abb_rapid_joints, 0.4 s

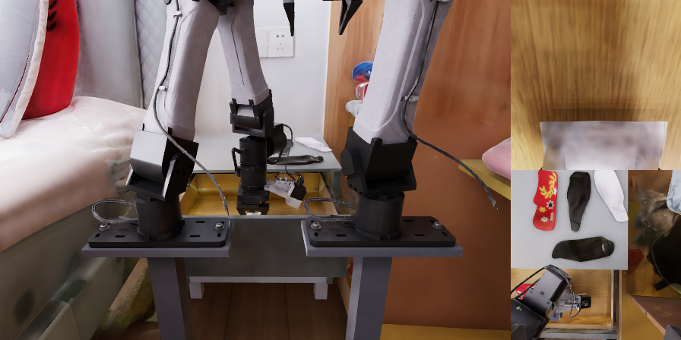R joints 16 77 99 -84 8 14, 276 -101 634, 47 0 -88, 1 -100 0, 92. L joints -31 114 43 -19 1 59, 221 31 230, -2 1 -100, -100 1 2, 55. Camera -409 -1 594, 93 4 -35, 3 -100 -3
T_ROB_R: MoveAbsJ [16.1,77.1,98.6,-83.7,8.0,13.8], vmax, fine, tool0;
T_ROB_R: g_MoveTo 92.0;
T_ROB_L: MoveAbsJ [-31.0,114.2,42.6,-18.6,0.7,59.1], vmax, fine, tool0;
T_ROB_L: g_MoveTo 55.4;

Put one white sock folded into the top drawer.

T_ROB_L: MoveAbsJ [-31.0,114.2,42.4,-18.2,0.5,58.9], vmax, fine, tool0;
T_ROB_L: g_MoveTo 50.4;
